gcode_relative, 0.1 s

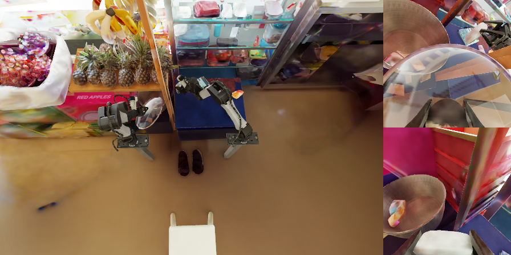R 454 66 255, 52 77 -36, 83 -56 -1, 57. L 243 304 284, 59 -57 -56, -19 -78 59, 40. Camera -338 -14 1498, 33 -1 -94, -3 -100 0

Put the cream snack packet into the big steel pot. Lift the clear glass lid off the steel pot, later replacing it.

T1 G91 G1 X-0.1 Y9.7 Z-0.3 A0.1 B0.0 C0.2 S15.8
T2 G91 G1 X0.0 Y0.0 Z0.0 A0.0 B0.0 C0.0 S0.0
